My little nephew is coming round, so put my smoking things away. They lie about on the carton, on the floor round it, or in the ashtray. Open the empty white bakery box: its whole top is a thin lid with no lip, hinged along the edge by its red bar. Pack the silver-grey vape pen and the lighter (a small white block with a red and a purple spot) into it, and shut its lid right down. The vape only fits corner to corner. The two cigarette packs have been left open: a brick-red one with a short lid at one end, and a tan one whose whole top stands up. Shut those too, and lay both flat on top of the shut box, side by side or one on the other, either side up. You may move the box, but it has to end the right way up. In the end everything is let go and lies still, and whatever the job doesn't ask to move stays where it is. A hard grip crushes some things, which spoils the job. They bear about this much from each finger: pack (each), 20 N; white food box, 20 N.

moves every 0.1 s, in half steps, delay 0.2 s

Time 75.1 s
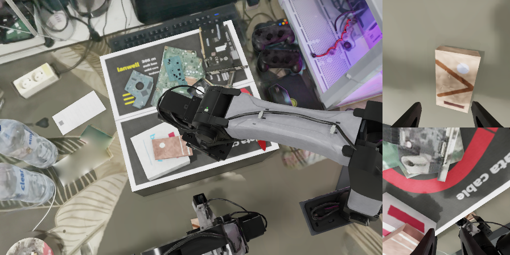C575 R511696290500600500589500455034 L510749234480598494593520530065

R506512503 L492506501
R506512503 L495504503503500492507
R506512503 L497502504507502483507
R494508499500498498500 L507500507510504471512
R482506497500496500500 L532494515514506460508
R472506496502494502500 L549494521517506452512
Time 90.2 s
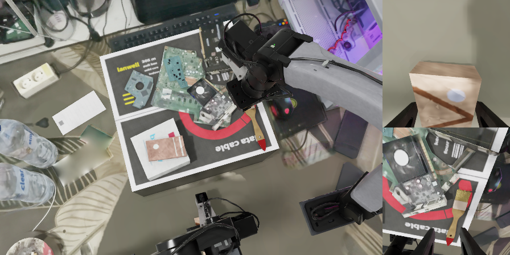C575 R533691317494600506588502548034 L514760237494600499596506526073

L500500498500500500493
L500500498500500500493
L500500500500500500493
L498500500500500500493
L500500500500500500495
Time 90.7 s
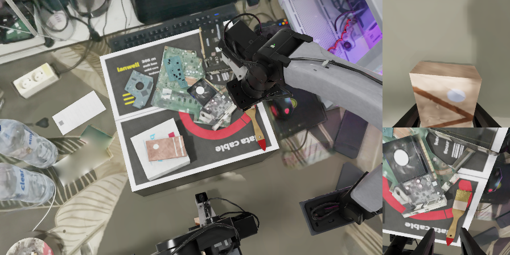C575 R533691317494600506588502548034 L514760237494600499596506527061

hold
hold
hold
L498500500500500500507
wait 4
L500494500
L500486500500500498500
L498480500501500496500
L500474500
L500474500
L510474501
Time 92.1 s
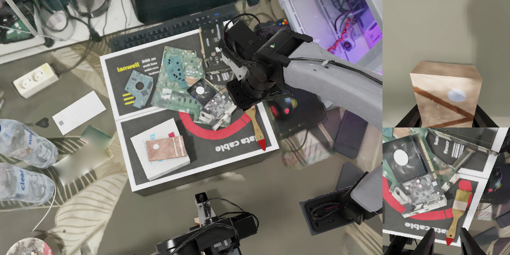C575 R533691317494600506588502548034 L513760236494600499596506527058

L514474504
L512476504
L512476504
L512476502
L510480501
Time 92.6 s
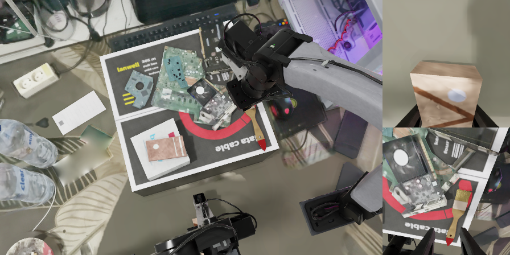C575 R533691317494600506588502548034 L513760236494600499596506527058

L502488500
L490498497
L489502494
L491502495
L494500497
